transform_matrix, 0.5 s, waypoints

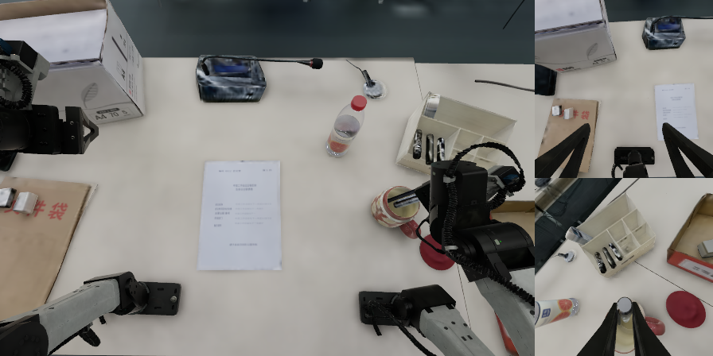R 241 -356 171, 57 -45 -69, -76 -60 -24, 19. L 273 352 323, 48 1 -88, 0 -100 -1, 94. Camera 54 2 728, 34 2 -94, 4 -100 0
right matrix: 0.313 -0.762 0.568 0.241 -0.661 -0.604 -0.446 -0.356 0.683 -0.236 -0.692 0.171; gripper: 0.019
left matrix: 0.877 -0.005 0.481 0.273 -0.009 -1.000 0.006 0.352 0.481 -0.010 -0.877 0.323; gripper: 0.094

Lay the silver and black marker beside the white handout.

right matrix: 0.489 -0.699 0.522 0.242 -0.630 -0.697 -0.344 -0.361 0.604 -0.161 -0.781 0.268; gripper: 0.000
